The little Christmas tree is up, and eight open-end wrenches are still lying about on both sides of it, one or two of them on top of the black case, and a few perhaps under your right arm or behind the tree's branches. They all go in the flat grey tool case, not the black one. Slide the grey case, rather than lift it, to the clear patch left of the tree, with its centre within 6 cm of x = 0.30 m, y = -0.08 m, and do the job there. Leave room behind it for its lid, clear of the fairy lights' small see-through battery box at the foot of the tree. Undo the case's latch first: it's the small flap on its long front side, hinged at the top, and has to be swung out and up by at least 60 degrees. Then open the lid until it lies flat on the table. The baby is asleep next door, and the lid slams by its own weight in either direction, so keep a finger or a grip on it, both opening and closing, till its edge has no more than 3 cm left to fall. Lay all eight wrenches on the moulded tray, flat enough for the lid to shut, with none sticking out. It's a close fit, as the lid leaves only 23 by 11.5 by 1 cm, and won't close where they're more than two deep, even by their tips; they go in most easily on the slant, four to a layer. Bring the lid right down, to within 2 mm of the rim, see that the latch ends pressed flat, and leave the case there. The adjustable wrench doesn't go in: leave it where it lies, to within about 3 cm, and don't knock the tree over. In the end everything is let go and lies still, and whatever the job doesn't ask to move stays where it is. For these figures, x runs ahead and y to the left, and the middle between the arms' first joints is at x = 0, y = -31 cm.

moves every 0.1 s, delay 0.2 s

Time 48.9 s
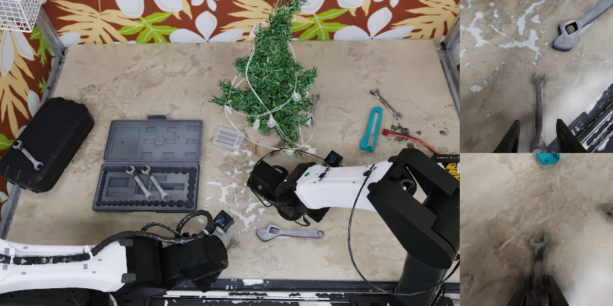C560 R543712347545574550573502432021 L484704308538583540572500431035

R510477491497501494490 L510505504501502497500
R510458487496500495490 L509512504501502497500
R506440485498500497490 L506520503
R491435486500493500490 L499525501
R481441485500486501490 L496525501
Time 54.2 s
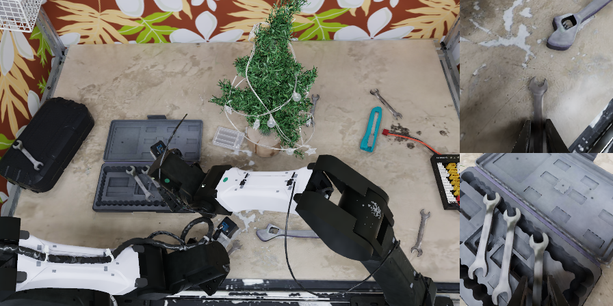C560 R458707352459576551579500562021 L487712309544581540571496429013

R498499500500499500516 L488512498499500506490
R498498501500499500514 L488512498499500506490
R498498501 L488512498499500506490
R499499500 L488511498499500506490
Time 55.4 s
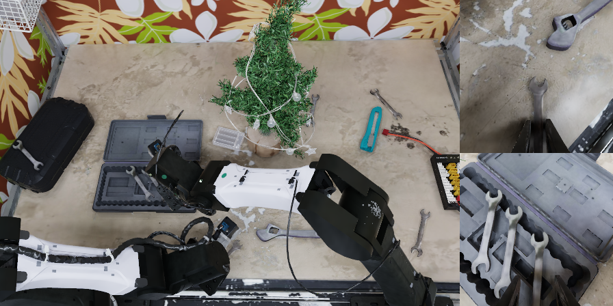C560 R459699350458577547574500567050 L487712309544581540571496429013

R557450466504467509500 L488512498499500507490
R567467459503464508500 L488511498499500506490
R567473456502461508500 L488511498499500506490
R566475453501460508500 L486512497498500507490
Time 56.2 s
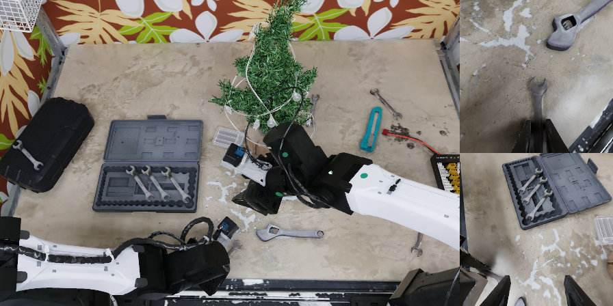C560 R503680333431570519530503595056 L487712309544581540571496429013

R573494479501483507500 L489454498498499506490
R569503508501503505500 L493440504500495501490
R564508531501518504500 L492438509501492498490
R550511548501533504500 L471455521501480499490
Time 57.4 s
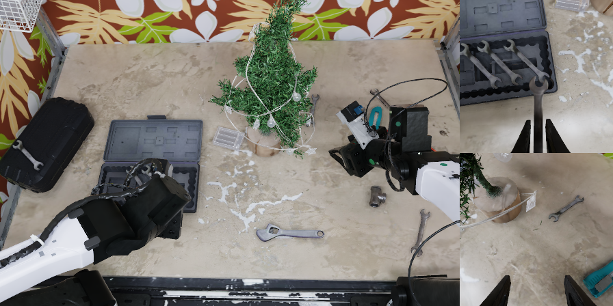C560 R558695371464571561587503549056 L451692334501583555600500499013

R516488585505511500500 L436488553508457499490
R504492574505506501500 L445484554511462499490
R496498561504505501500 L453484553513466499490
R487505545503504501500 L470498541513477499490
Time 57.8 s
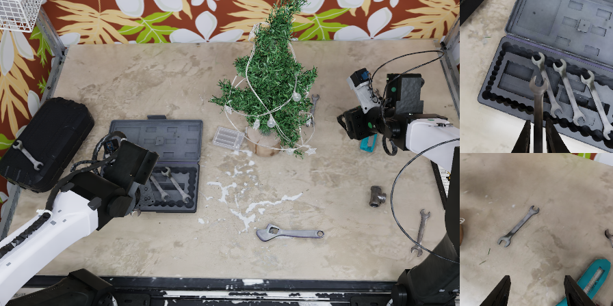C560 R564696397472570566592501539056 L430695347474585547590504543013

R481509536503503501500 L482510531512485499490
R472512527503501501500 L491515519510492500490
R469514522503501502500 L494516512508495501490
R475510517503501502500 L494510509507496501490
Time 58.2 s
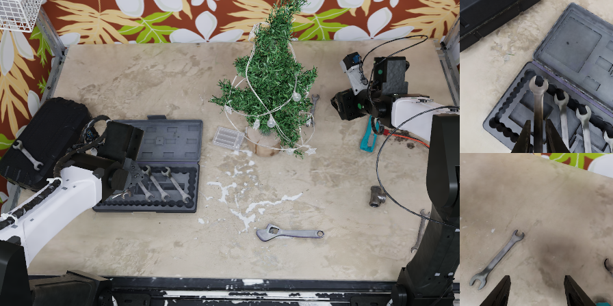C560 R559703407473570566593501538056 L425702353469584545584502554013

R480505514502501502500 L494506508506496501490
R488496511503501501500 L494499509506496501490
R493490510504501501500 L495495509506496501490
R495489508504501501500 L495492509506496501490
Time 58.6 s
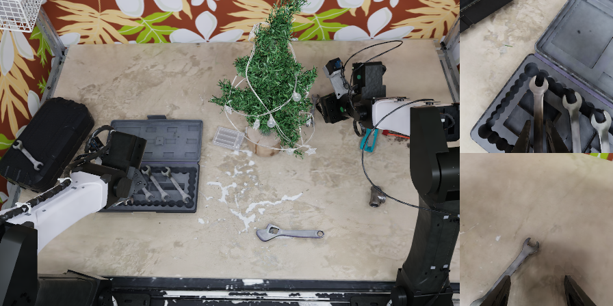C560 R554708409472571565593501538056 L425706352469584545584503554013

R495490507503501501500 L495492508506496502490
R495491506 L495492507505496502490
R495491506 L495492507505496502490
R495492505 L496493506504497501490
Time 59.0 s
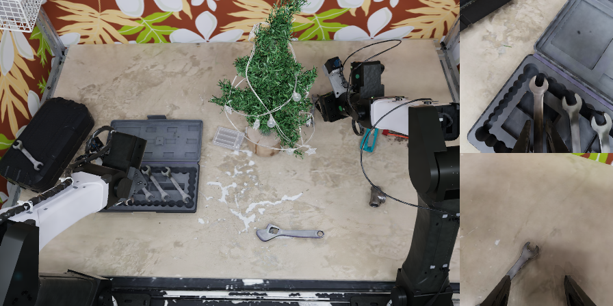C560 R554708410473570566593501537056 L424706353468583546584502555013

R497495503 L497494505503498501490
R499497501 L498495504
L499496504
L500497503
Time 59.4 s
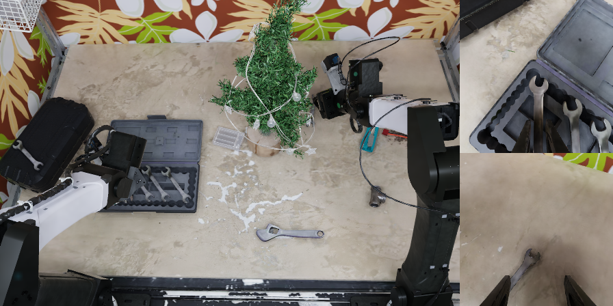C560 R553706411472569567593501537056 L423705354466581547582502557013

L501497503
L501497503
L501498502
hold
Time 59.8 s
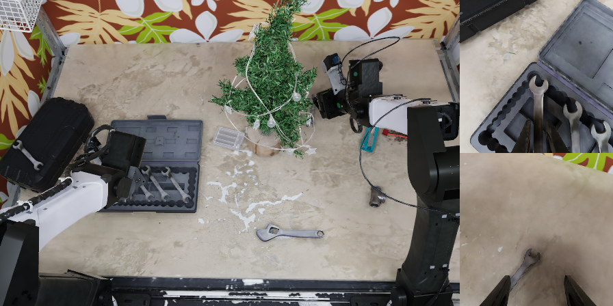C560 R553706411472569567593501537056 L423705354466581547582501557013

hold
hold
R496500500500500500506 L500503499500499499490
R493501500501501500506 L499505498501497499490
R487502499 L499507497501496499490
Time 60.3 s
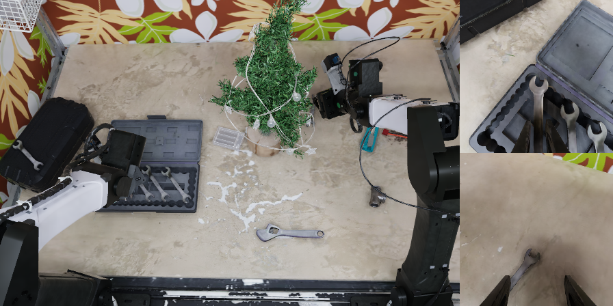C560 R553706411473569567593501537059 L423704355466581548582500558013

R482504498 L499510495500496500490
R484510496 L499510494498497501490
R488515495500500501500 L499510493497499501490
R495521494 L499508493498500501520
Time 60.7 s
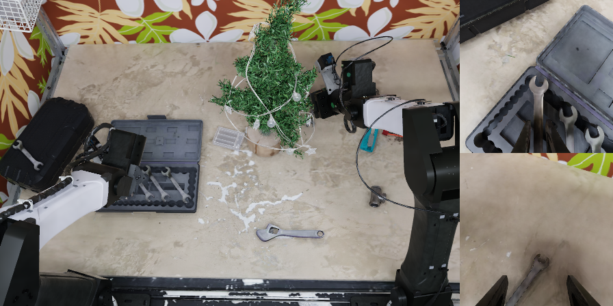C560 R547705412472567569593500538061 L423705355465580548579499561013

R501529492 L500507493498500501520
R503533490497500499500 L500507493498501501517
R503533489497500499500 L500507493
R503529490497500499500 L499506492497500501500
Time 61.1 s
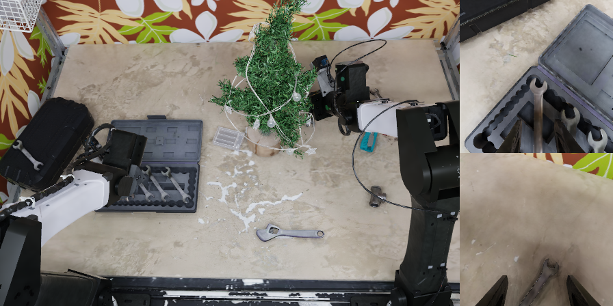C560 R546708411472566569593501538061 L423705355464580548579499561032

R503525491497500499500 L500504494497500501500
R503520492497500499500 L499497492496500501500
R503519491496500499500 L499492490494501501500
R503519490496500499460 L500477491495502501500
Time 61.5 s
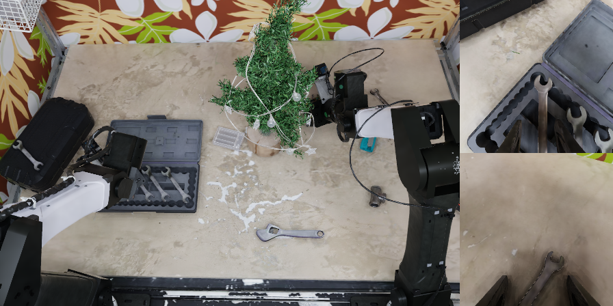C560 R546712411471566570593500538061 L422706354463581546579500562032

R503519490496500499460 L501461496497503501500
R503519490496500499460 L492453506500504500508
R504522487494500498478 L481455510500504500508
R504523487493500498492 L459466513499503501500
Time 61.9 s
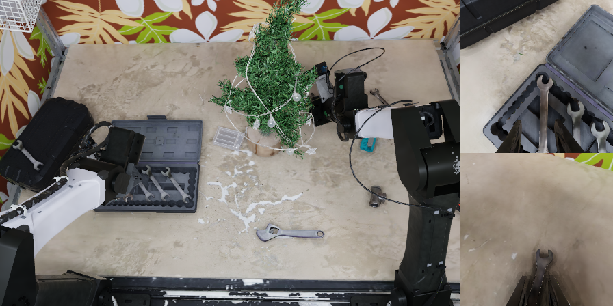C560 R546711412471564571593500537004 L421695355463580547579501561037

R504523487493500498500 L444472515499502501500
R503522487492500498500 L436476517500502501500
R503522487492500498500 L436475522502502500500
R503522487492500498500 L437476526503503500500
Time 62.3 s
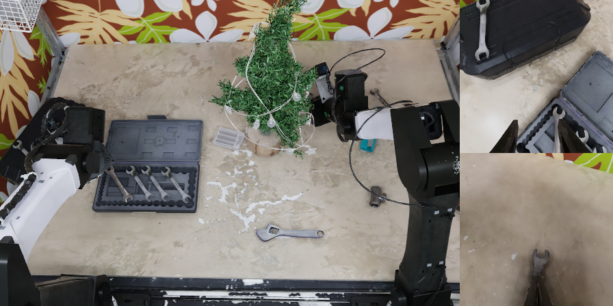C560 R546711412471563572593500537000 L399687358457579543573502569039

R503520489493500498500 L437477528503502500500
R503520489492500498500 L444479527505502501500
R503519489492500498500 L449479527506502501500
R503519489492500498500 L466494523506503501500
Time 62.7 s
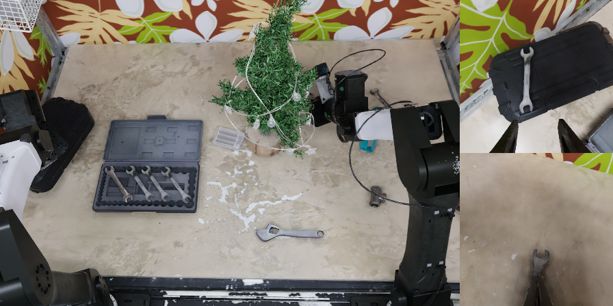C560 R546711412471563573593500537000 L379683363453579540567503574039

R503520489492500498500 L477507520506503501500
R503519489492500498500 L492516513504504500500
R503520489492500498500 L499519507502504499500
R503520489492500498500 L502513505501504498500
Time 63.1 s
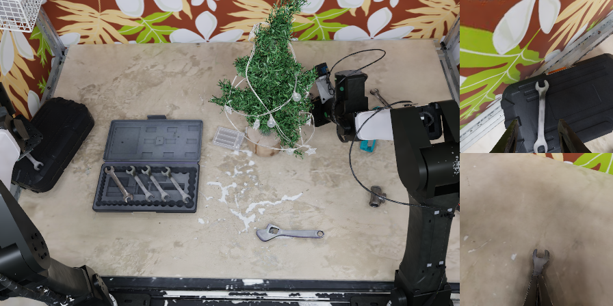C560 R546711412471563573593500537000 L369685367451577541566502575039

R503520489492500498500 L501505506502504499500
R503520489492500498500 L501500507502504499500
R503520489492500498500 L501500507502504499500
R503520489492500498500 L501500506502504499500
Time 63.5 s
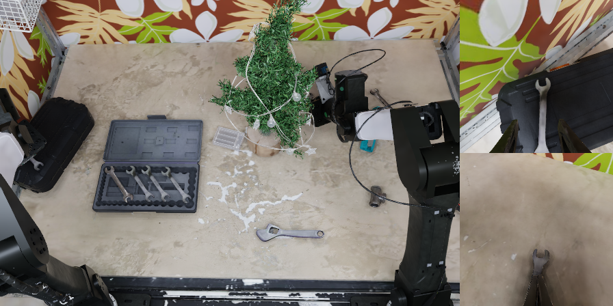C560 R546711412471563573593500537000 L370687367452578541566502575039

R503520489492500498500 L501500506502504499500
R503519489492500498500 L501501505502503499500
R503520489492500498500 L501501503
R503520489492500498500 L501502501
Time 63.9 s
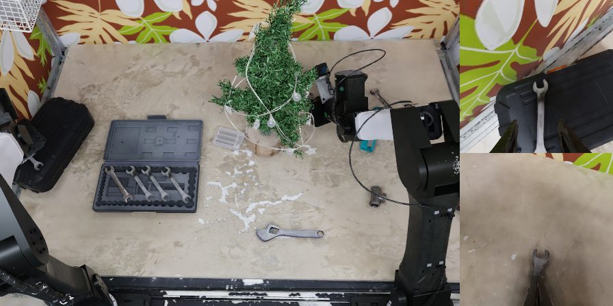C560 R546711412471563573593500537000 L370687368453577543568500573039

R503520489492500498500
R503520489492500498500
R503520489492500498500
R503520489492500498500
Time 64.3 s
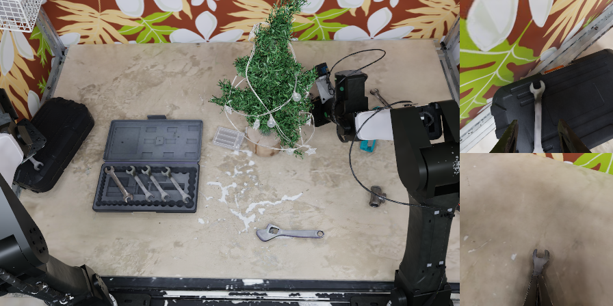C560 R546711412471563573593500537000 L370687368454577544569499573039

R503519489492500498500
R504512487489500497500 L499504502500501500500
R506505485486500496500 L497507504502501501500
R506506483477500493540 L498514504
R507506480469500490540 L499518502
R506503486469501488540 L501518501
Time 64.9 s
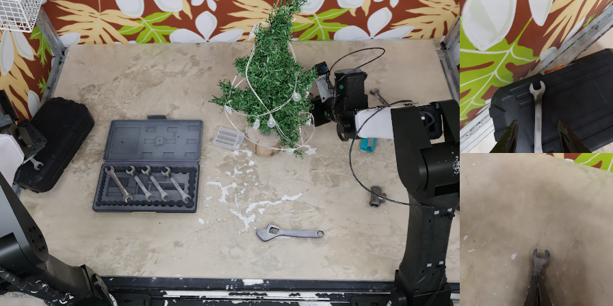C560 R546711410472571565592502538027 L370691368454577544569499573039

R503496496475501488519 L502517500
R499492502484500491511 L502514500501501501500
R497489506491500494500 L504515498
R497487507498499498500 L505515495497501499500
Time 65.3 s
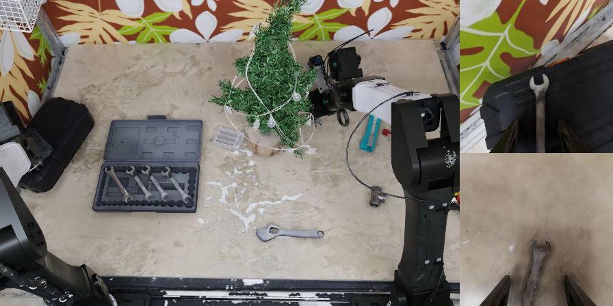C560 R547712410480587546593502536057 L370695368453575547569498572039

R496485510502500500500 L506515493495500497500
R495487510505500501500 L507515492494500496460
R493490510505500501500 L507515492494500496460
R492494510506500501500 L507515491494500496479
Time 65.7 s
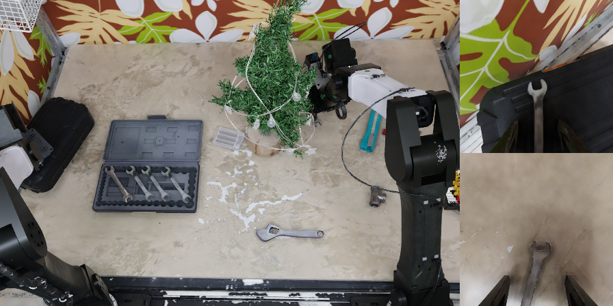C560 R547712410481589543593502536057 L369695369452573548569498572022

R492497509506499501500 L508515492494501496479
R493501507506499501500 L507514492494501496479
R494505504504499502500 L507514492494500496490
R496509500 L506514491494500497490
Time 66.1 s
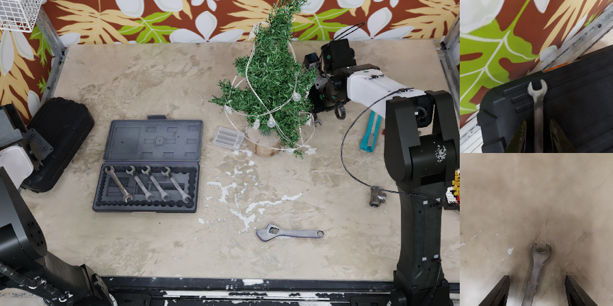C560 R546712411482587545593500537057 L369695369452573548569498572022

R497513495 L506514491494500497490
R498516492 L506514491494500497490
R500517489497500500500 L506514491494500497490
R501518488495500499500 L506514491494500496490
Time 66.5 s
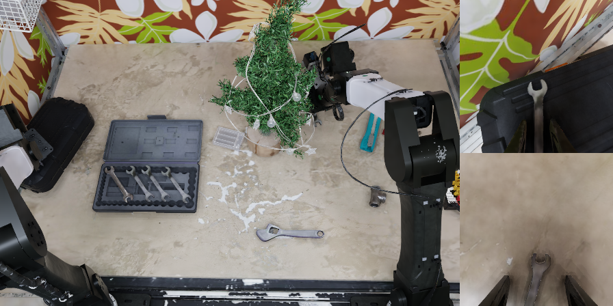C560 R545712413480584551593500537057 L369695369452573548569498572022

R501518487494500499500 L506514491494500496490
R502518487493500498500 L506514491494500497490
R502518487493500498500 L506514491494500497490
R502517487493500498460 L506514491494500497490
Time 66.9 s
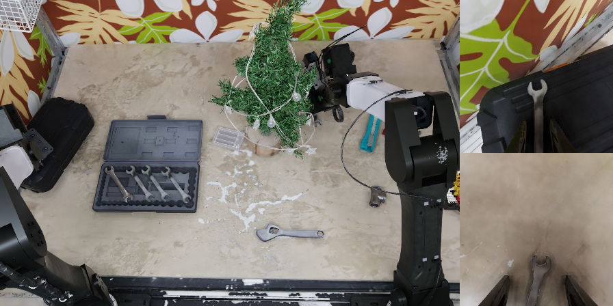C560 R545712414480583552593500537057 L369695369452573548569498572022

R502517487493500499460 L506514491494500496490
R501517486492500499462 L506514491494500496490
R500517485492500499479 L506514491494500497490
R499517485492499499480 L506514491494500497490
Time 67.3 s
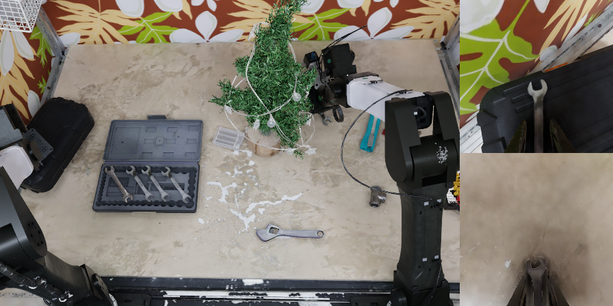C560 R546712414481583553593498536020 L369695369452573548569498572022

R499517485492499499480 L506514491494500497490
R499517485492499499480 L506514491494500497490
R500517485492500500490 L506514491494500497490
R500517485492500500490 L506514491494500496490
R499517485492499499490 L505514491494500497490
R505499491495499499490 L505514491494500497490
R510482496498498499490 L506514491494500497490
R521471494 L506514491494500496490
R529461493497498500490 L506514491494500496490
R540446492501502502490 L506514491494500497490
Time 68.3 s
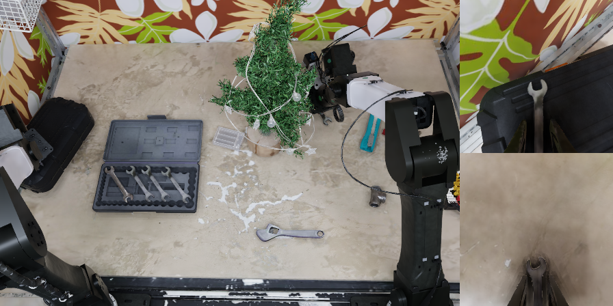C560 R548712412481585549592499538020 L369695369452573548569498572022

R544431494506504503490 L506514491494500497490
R540418482513508505490 L506514491494500497490
R533407472519510506490 L506514491494500496490
R523416457520511505490 L506514491494500496490
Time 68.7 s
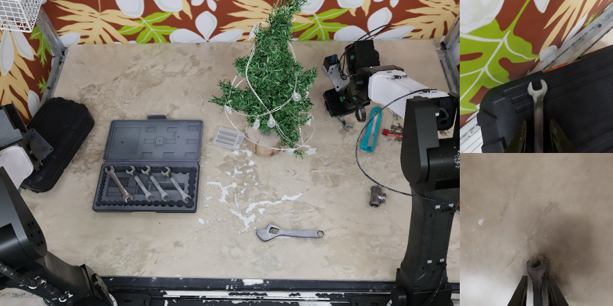C560 R562707404484590541595502532020 L369695369452573548569498572022

R517429452520511504490 L506514491494500497490
R512449446518511503490 L506514491494500497490
R511463443516511502490 L506514491494500497490
R501468443516508501490 L505514491494500497490
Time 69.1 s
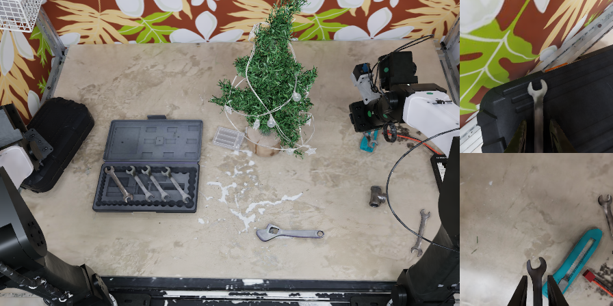C560 R568696375487588546597503522020 L369695369452573548569498572022

R492469446516505501490 L506514491494500497490
R476469451517498502490 L506514491494500496490
R464472454516493502490 L506514491494500496490
R452474461515489503490 L505514491494500497490
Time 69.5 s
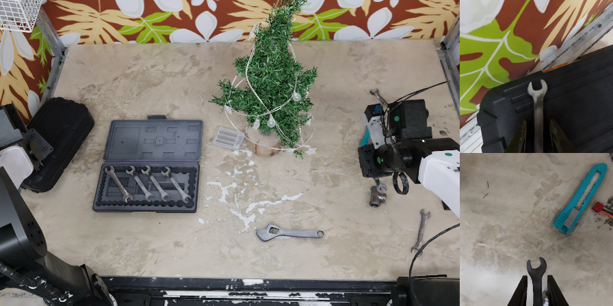C560 R566696352489587548598502520020 L369695369452573548569498572022

R444475466515487504490 L506514491494500497490
R435473474515485506490 L506514491494500497490
R429472480515486508490 L506514491494500496490
R422469490514488510490 L506514491494500496490
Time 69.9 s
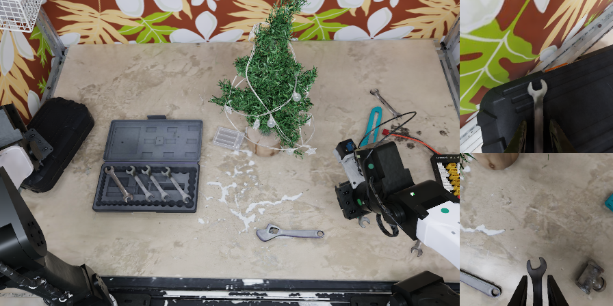C560 R544696332477586546589500545020 L369695369452573548569498572022

R415468498513490512490 L506514491494500497490
R408463512513494514490 L506514491494500497490
R400456522514496517490 L506514491494500497490
R397453532514500519490 L506514491494500497490
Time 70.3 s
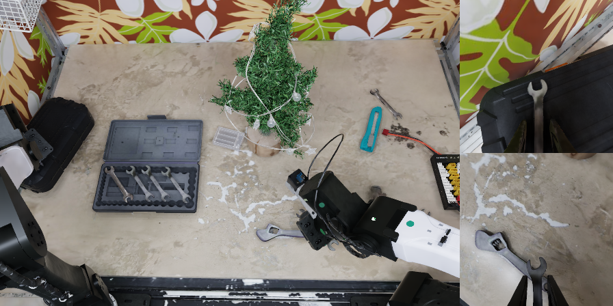C560 R522700324474588539578496562020 L369695369452573548569498572022

R397455537513502519490 L506514491494500497490
R400457542511504517490 L505514491494500497490
R403459545510506516490 L505514491494500497490
R406459546510507515490 L505514491494500496490
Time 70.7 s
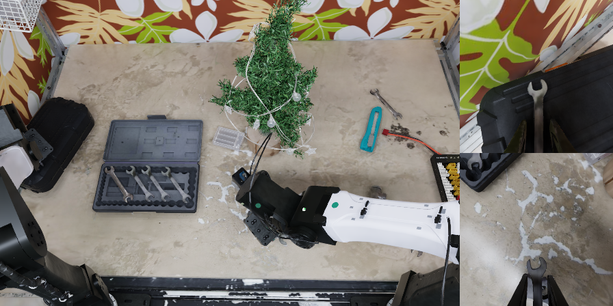C560 R496700332472587541577495564020 L369695369452573548569498572022

R410461545509507513490 L506514491494500496490
R413463543508507511490 L506514491494500497490
R415464542507507509490 L506514491494500497490
R422466538506506509490 L506514491494500497490
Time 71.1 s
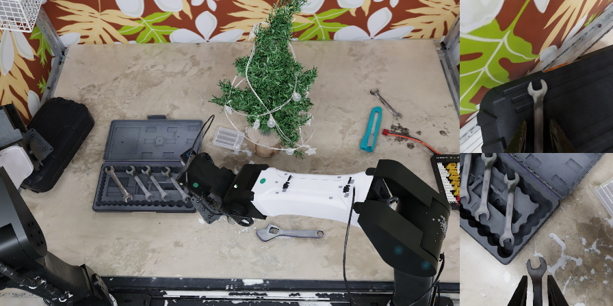C560 R470700345472585544580495560020 L369695369452573548569498572022

R428467533505506508490 L506514491494500496490
R445475525503505506490 L506514491494500496490
R456482519500504505490 L506514491494500497490
R473489513499503505490 L506514491494500497490
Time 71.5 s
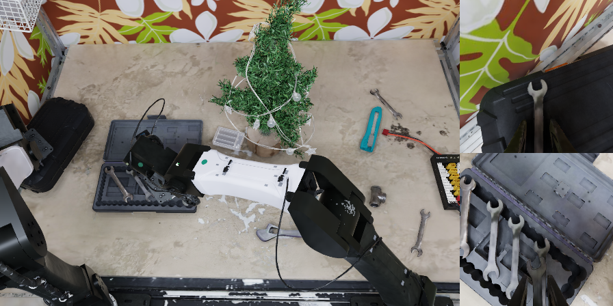C560 R449701355473585545582496557020 L369695369452573548569498572022

R480490510499502506490 L506514491494500497490
R487488507501502508490 L506514491494500496490
R485481509503502510490 L506514491494500496490
R486481509504502510490 L506514491494500497490
